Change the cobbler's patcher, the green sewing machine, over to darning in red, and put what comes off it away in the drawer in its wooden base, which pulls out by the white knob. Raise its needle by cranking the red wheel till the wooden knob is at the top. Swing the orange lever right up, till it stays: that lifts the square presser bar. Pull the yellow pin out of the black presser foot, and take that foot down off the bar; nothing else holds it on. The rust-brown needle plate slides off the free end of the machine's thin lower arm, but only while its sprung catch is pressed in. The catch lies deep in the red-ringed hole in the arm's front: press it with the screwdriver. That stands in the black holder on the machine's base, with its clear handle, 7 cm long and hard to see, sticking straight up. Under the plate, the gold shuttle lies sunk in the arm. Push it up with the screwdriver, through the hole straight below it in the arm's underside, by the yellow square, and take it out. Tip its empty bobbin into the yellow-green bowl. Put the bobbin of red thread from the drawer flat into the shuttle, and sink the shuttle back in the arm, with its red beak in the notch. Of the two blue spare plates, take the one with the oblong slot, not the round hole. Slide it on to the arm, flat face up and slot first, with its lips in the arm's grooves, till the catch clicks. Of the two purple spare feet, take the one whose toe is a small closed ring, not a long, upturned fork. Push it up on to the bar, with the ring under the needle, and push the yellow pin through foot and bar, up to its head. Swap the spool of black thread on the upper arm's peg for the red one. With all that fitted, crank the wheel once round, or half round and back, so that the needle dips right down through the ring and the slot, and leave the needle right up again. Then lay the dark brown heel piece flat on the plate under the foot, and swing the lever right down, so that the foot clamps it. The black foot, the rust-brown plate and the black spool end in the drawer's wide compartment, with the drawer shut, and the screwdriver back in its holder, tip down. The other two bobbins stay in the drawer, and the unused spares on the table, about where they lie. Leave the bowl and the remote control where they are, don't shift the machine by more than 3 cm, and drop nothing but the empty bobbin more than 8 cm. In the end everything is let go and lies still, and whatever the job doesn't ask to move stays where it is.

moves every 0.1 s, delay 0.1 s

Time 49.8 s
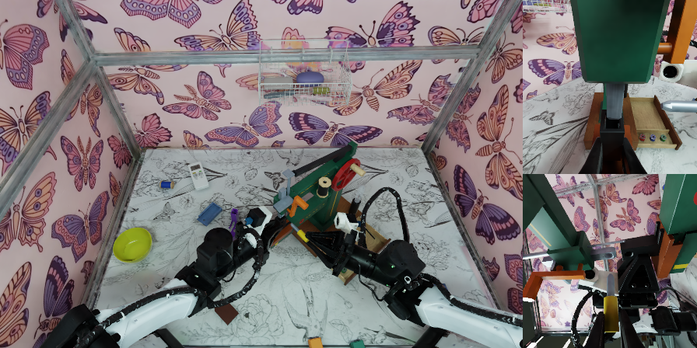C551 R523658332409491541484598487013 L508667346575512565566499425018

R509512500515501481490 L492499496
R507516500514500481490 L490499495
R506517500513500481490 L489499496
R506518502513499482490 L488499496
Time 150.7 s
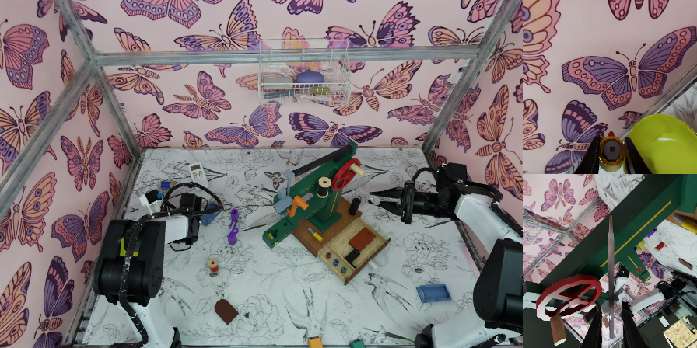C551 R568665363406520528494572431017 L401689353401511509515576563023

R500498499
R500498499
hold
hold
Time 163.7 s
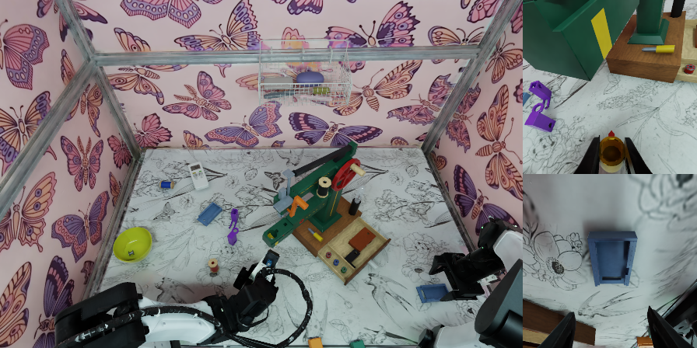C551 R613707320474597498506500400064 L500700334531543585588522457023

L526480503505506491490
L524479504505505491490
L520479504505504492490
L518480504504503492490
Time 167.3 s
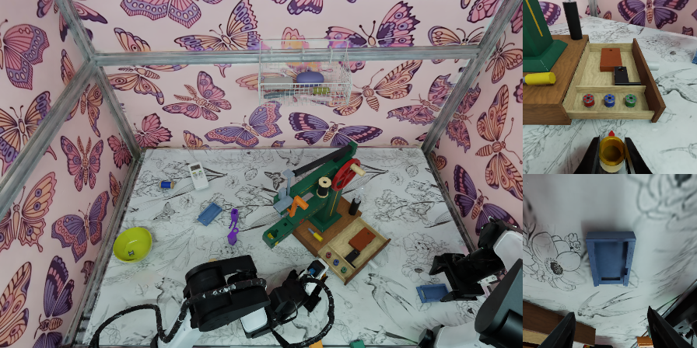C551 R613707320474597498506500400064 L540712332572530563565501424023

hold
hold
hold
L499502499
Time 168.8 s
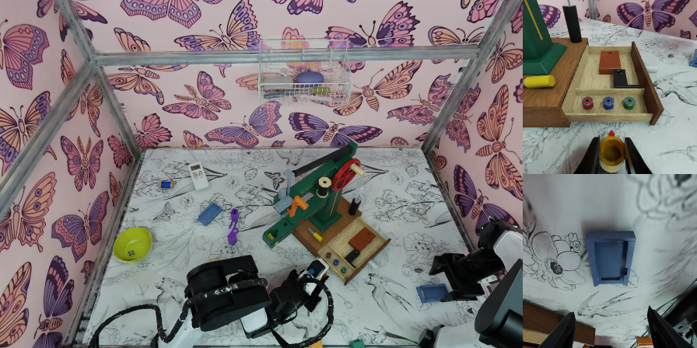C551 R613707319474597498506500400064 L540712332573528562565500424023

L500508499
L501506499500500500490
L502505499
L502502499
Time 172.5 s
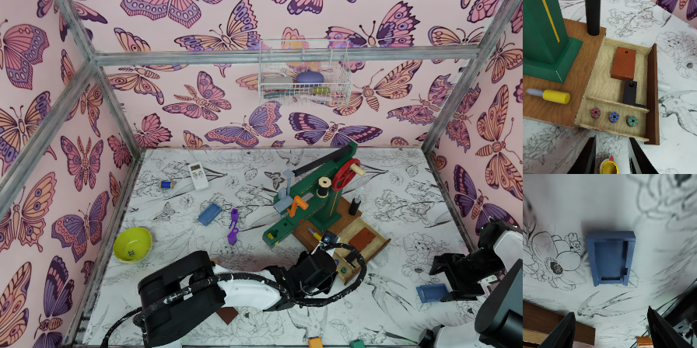C551 R613707319474597498506500400064 L544700338555558561579489439029

L493512514488487515500
L493513515487486516500
L493511514487487515500
L491510513488487514500
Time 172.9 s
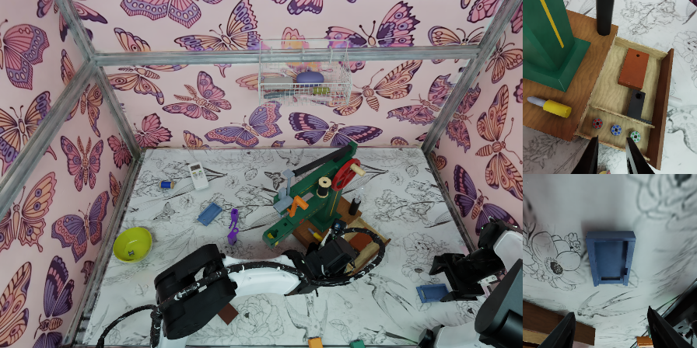C551 R613707319474597498506500400064 L547700343544567560585491448026

L488513511487488515500
L488514510486488516500
L488516508486489515500
L486518505487490514500
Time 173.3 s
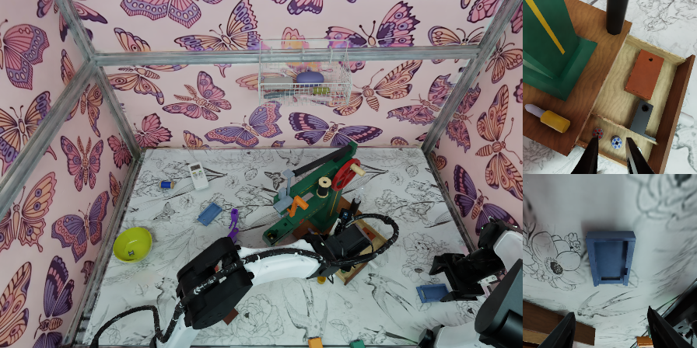C551 R613707319474597498506500400064 L550701348530577556591495458026

L483517500489493512500
L483517497491495510500
L484514496493497507500
L488513497495497505500
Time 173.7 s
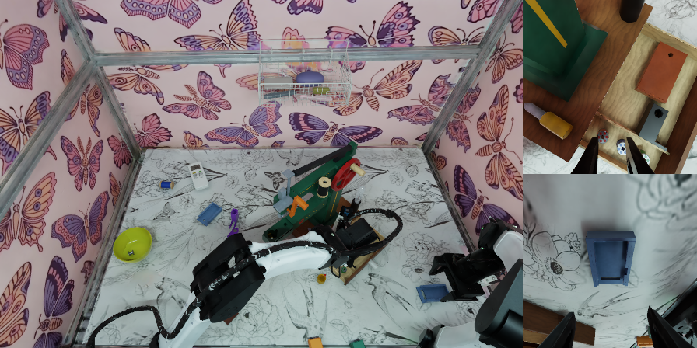C551 R613707319474597498506500400064 L549705349521583551593500463026

L491512499496498503500
L491514499496498503500
L492512499497498503500
L492510499497498502500
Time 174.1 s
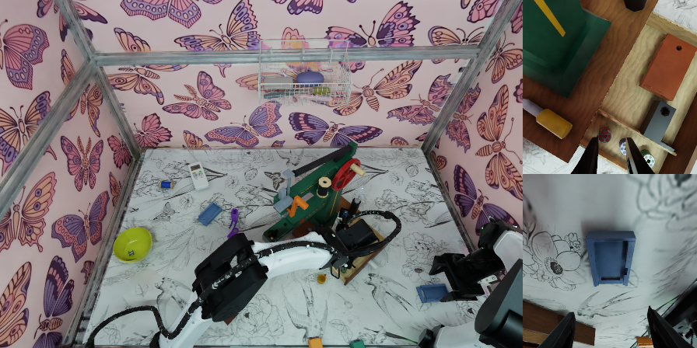C551 R613707319474597498506500400064 L549707349519584550593500464026

L492508499497498502500
L492507499497498502500
L492507499497498502500
L492507499497498502500
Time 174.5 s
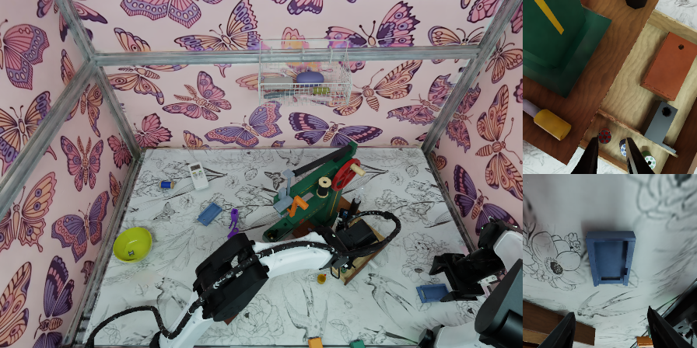C551 R613707319474597498506500400064 L549708349519585550593500464026

L492507499498498502500
L493506498498499503500
L494506497498500503500
L496504498
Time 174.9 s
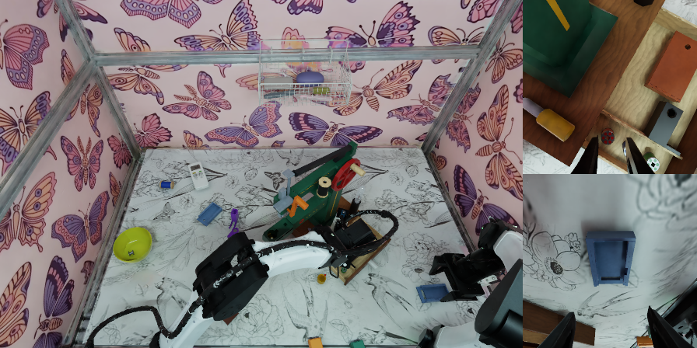C551 R613707319474597498506500400064 L548709349518585549594500466026

L497502499
hold
hold
hold
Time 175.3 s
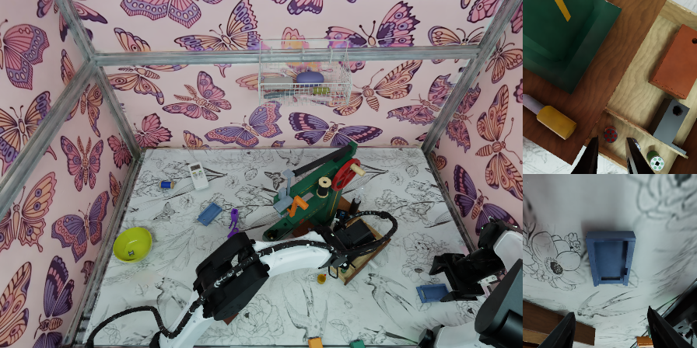C551 R613707319474597498506500400064 L547709349516586548594501466026

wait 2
L500504500
L500508500
L501507500
L504507502
L505506503
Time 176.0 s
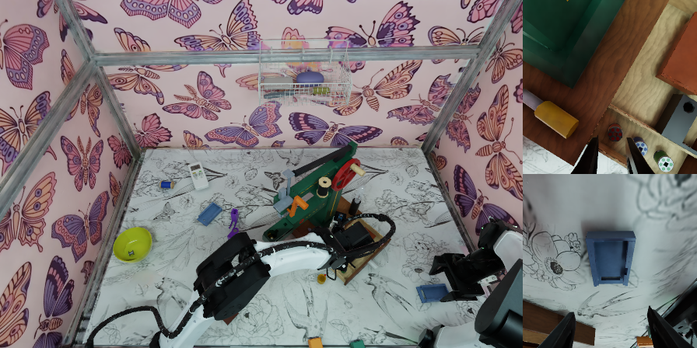C551 R613707319474597498506500400064 L545712348515587547594503466026

L505506502
L505508502
L505508502
L506508503502500497500
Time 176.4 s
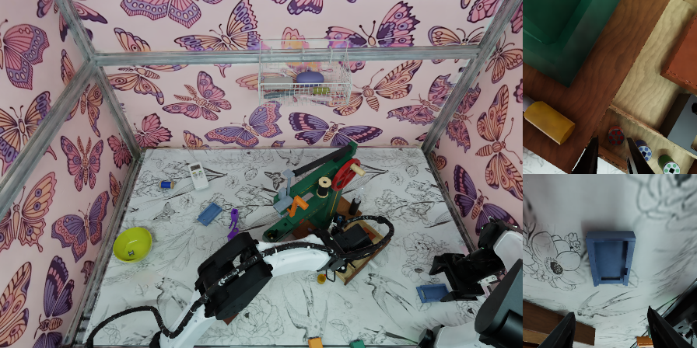C551 R613707319474597498506500400064 L545714348515587547594503466026

L505505503
L504503502
L503502502
L502502502
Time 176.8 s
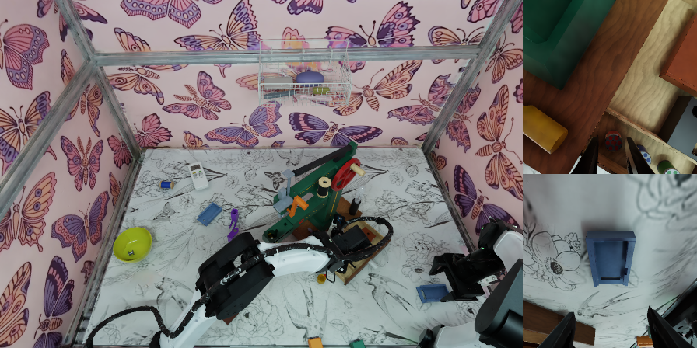C551 R613707319474597498506500400064 L546716349516586548594501466026

L502502501
L502501501
L502501501
hold
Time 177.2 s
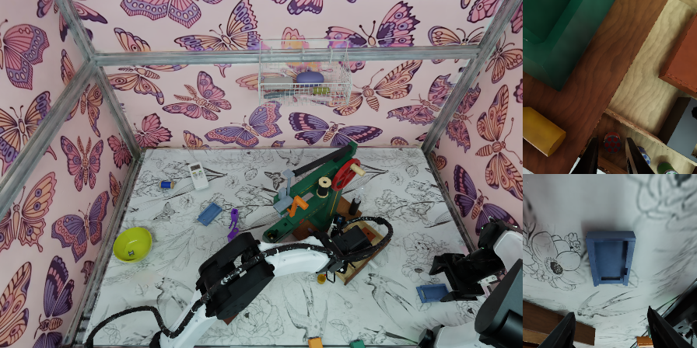C551 R613707319474597498506500400064 L546716349517586548594501466026

hold
hold
L500500500500500501485
L500500500500500501485
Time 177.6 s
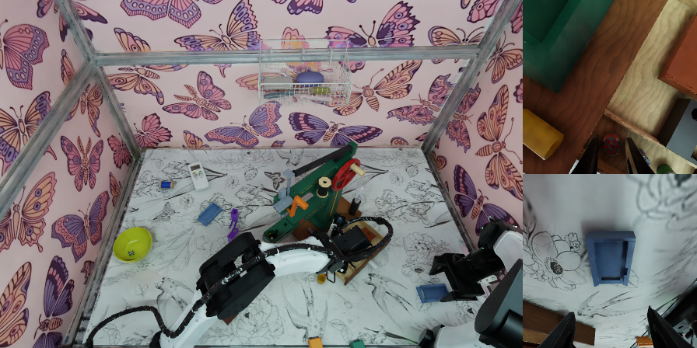C551 R613707319474597498506500400064 L547716349517586548594501466026

L500499500500500501492
L500498500
L500498500
hold
L500485498500500500506
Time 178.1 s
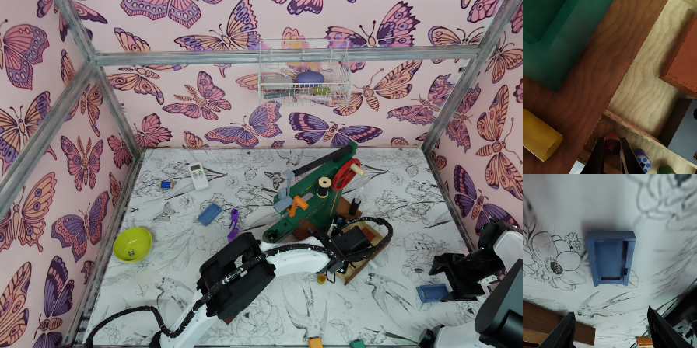C551 R613707319474597498506500400064 L546716349517586548594501466016

L501473497
L495471485
L489471473
L485475464
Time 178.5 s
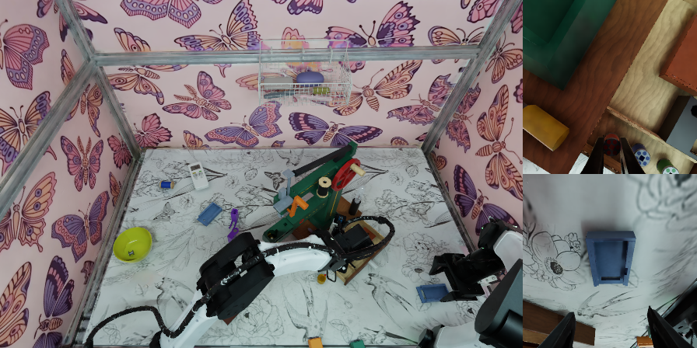C551 R613707319474597498506500400064 L545715347514587547594503466016

L486477463502500497500
L485484467
L490487477501498496500
L492487484501497495500
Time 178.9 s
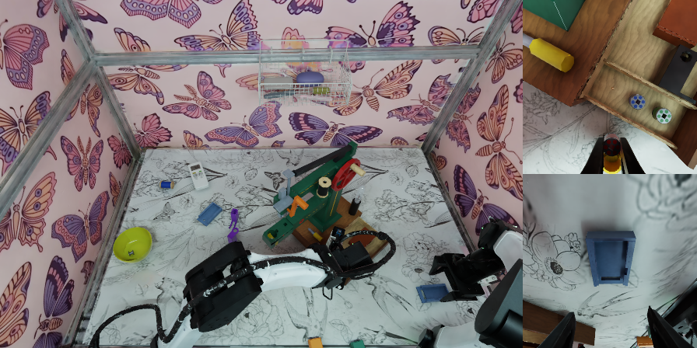C551 R613707319474597498506500400064 L541712337514587546593505464016

L494486487502497495500
L497485489502498494500
L500484492503499494500
L501487496503499494500
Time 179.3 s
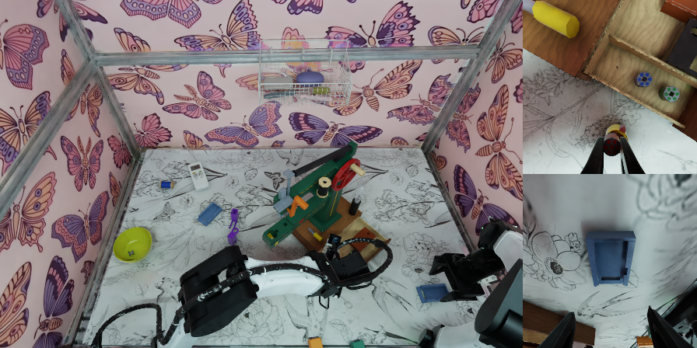C551 R613707319474597498506500400064 L538713332512588546593505465016

L503490499503498494500
L504492500503498493500
L504494499502499494500
L503494499502499494500
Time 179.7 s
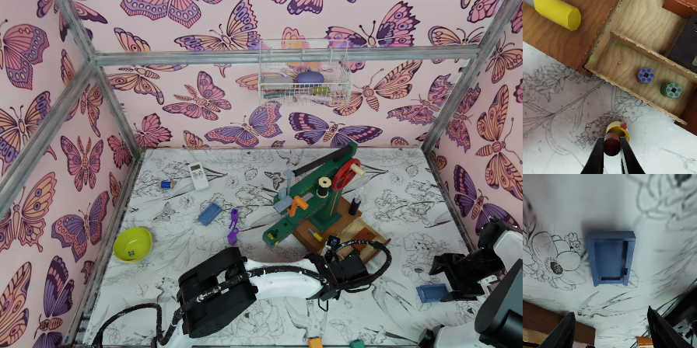C551 R613707319474597498506500400064 L538714331513587547594505465016

L503494498501499495500
L502494498501500495500
L502494497500500496500
L501494497500500496500
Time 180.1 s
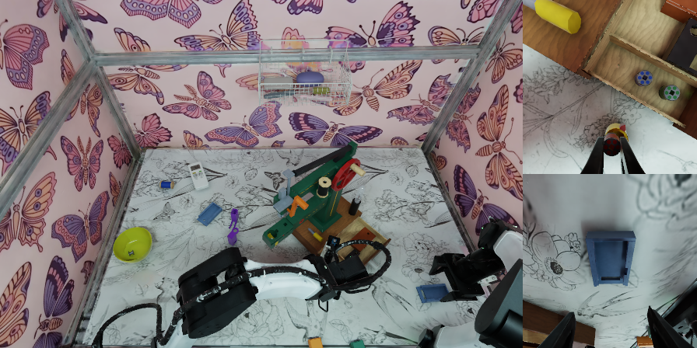C551 R613707319474597498506500400064 L538714331514587548594504466016

L501494497500500496500
L501494497500500497500
L502494497
L503494498
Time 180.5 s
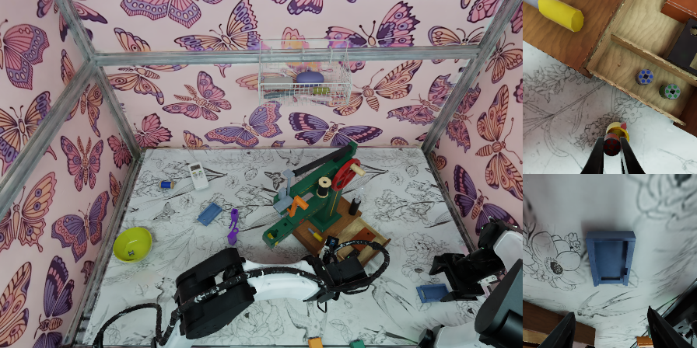C551 R613707319474597498506500400064 L538713331515586548594503466016

L503495499
L502495500
L501497500
hold
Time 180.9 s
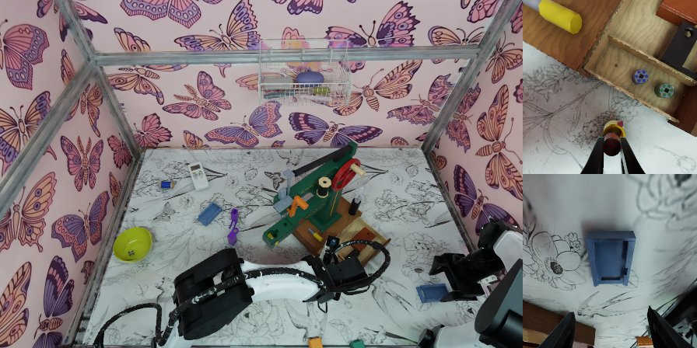C551 R613707319474597498506500400064 L538712331516586548594502466016

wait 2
L500500502
L501501504
L501501504
L502502504
L503502504
L503502503
L503502503
L503501503
L503502504
L503502503
L503501503
L502502503
L501503502
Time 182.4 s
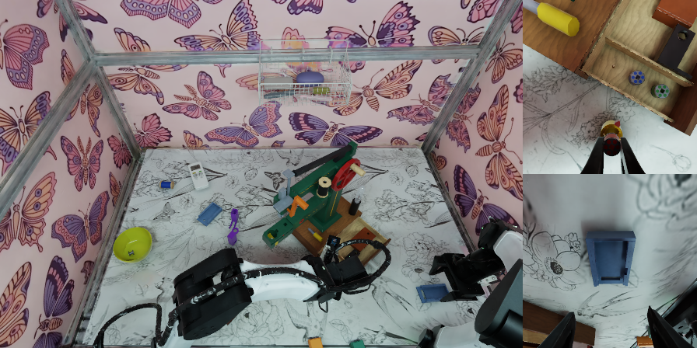C551 R613707319474597498506500400064 L539712331517586548594501465016

L499505502
L499505502
L499504502
hold
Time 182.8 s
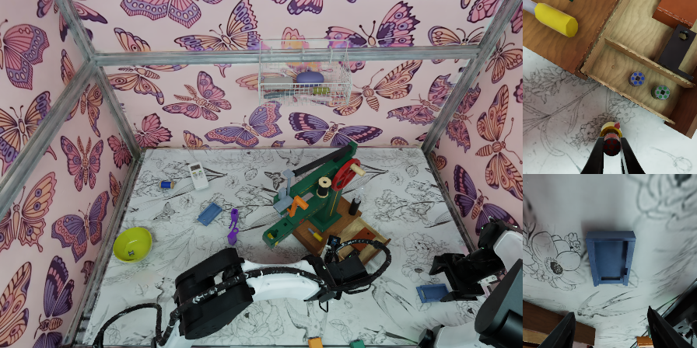C551 R613707319474597498506500400064 L539712331516586548594501465016

hold
hold
hold
L500501499
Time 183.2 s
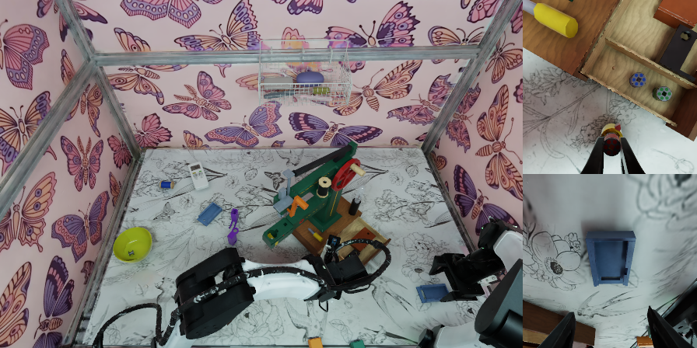C551 R613707319474597498506500400064 L539713331516586548594501465016

hold
L500502499
L500503499
L501504498
L501504498
L500504498
L499504499
L499503499
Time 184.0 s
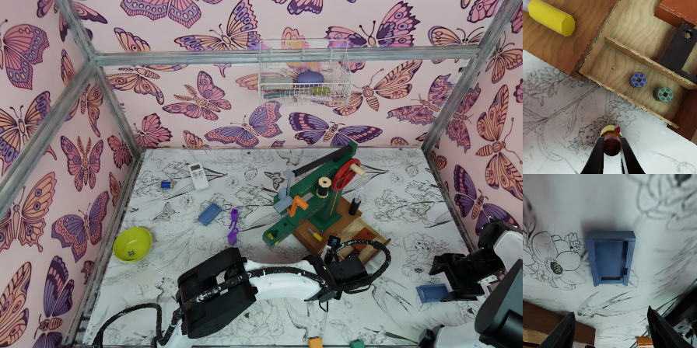C551 R613707319474597498506500400064 L539713331517586548594501465016

L498503499
L497504499
L497504498
L496504498
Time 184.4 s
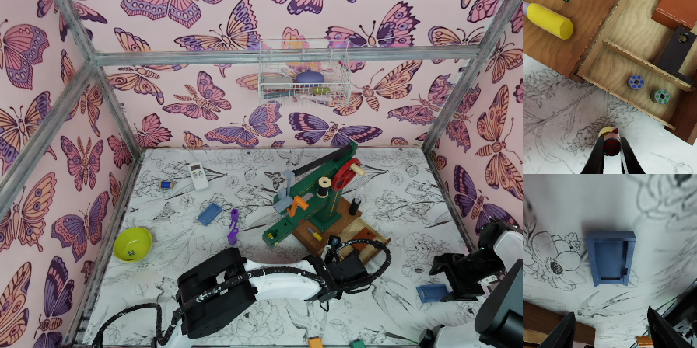C551 R613707319474597498506500400064 L540713332517586548594501465016

L496504498
L496504498
L497503498
L496503498
L496503498
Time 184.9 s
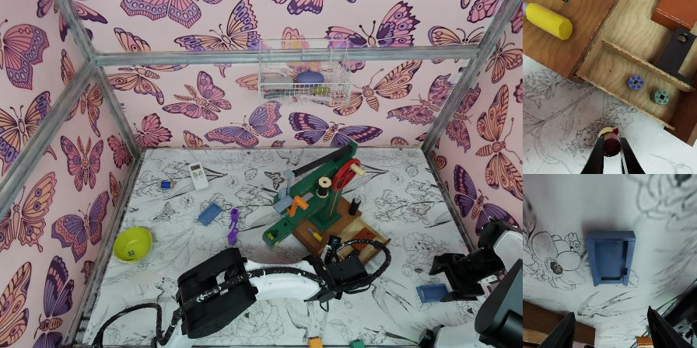C551 R613707319474597498506500400064 L540713332518585549594500465016

L496503498
L496503498
L496503498
L496500498
L496498498500500501500
L496496498
L496494498
L497493498
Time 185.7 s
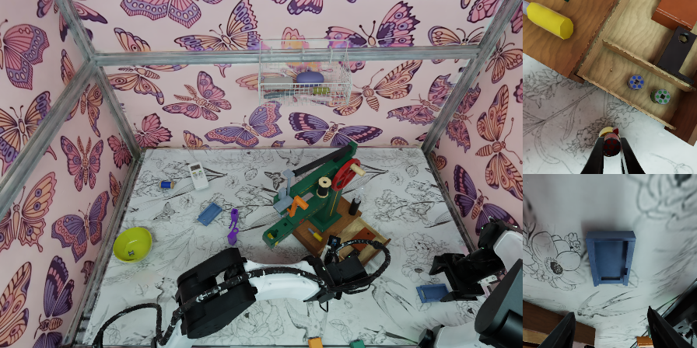C551 R613707319474597498506500400064 L540714332518585549594500465016

L497493499
L497493499
L497493498
L497493498
L497493498
L498494499
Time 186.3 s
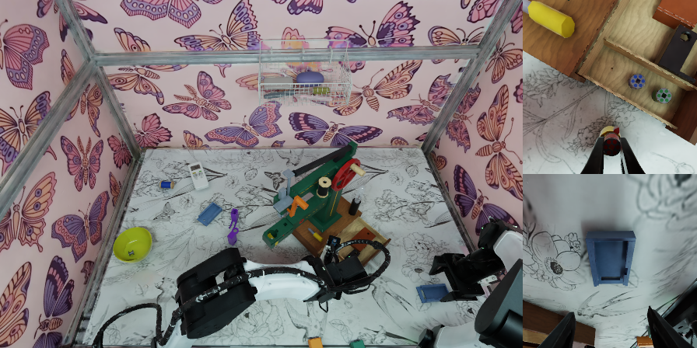C551 R613707319474597498506500400064 L539714331517586548594501465015

L501493501
L506490503502500496500
L508489504502500495500
L508490503502500495500
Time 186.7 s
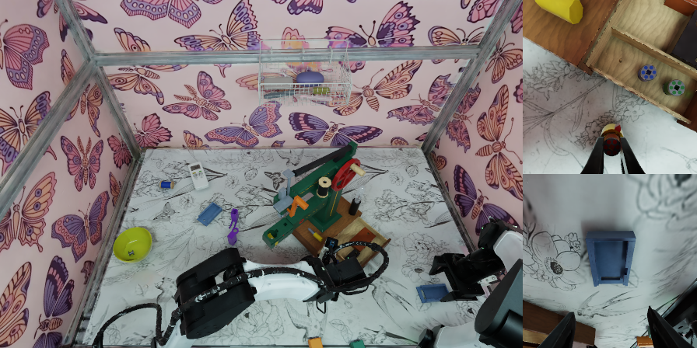C551 R613707319474597498506500400064 L537714331514587547594504465015

L507493503502500496500
L506497502501500497500
L505499502
L503499502
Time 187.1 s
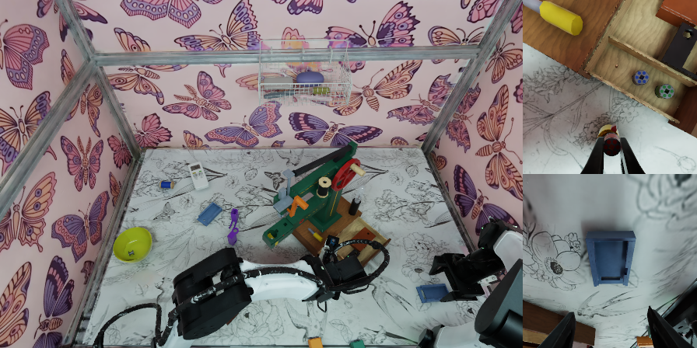C551 R613707319474597498506500400064 L538712331516586548594502465015

L502499501
hold
hold
hold
